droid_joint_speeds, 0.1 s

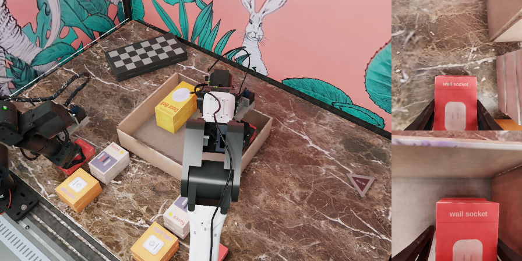R joints 31 133 106 -43 17 27, 477 -76 21, 42 -9 -90, -1 -100 9, 74. L joints -34 48 17 -33 -16 -30, 178 238 24, 49 -1 -87, -1 -100 0, 57. Camera -98 -377 813, 52 39 -76, 60 -80 0

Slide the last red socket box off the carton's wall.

[0.00, -0.02, -0.02, -0.01, 0.02, -0.02, 0.23, 0.00, 0.00, 0.00, 0.00, 0.00, 0.00, 0.47]
